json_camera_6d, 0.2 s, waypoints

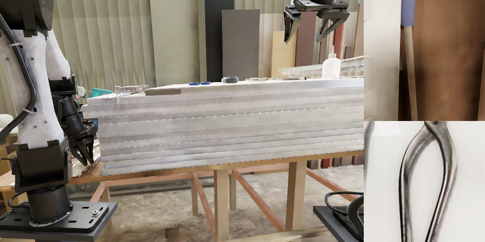R 324 -223 519, 1 65 76, 100 -5 2, 82. L -283 120 585, 31 93 19, 95 -32 -2, 13. Camera 253, -5 -98 -20
{"right": {"position": [0.324, -0.223, 0.519], "rotation": [-0.052, -0.758, 0.650, 0.999, -0.049, 0.022], "gripper": 0.082}, "left": {"position": [-0.283, 0.120, 0.585], "rotation": [-0.047, -0.188, 0.981, 0.948, -0.317, -0.016], "gripper": 0.013}}

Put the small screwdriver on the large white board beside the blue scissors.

{"right": {"position": [0.324, -0.223, 0.519], "rotation": [-0.053, -0.757, 0.651, 0.999, -0.050, 0.023], "gripper": 0.082}, "left": {"position": [-0.281, 0.129, 0.586], "rotation": [-0.057, -0.187, 0.981, 0.948, -0.318, -0.005], "gripper": 0.013}}
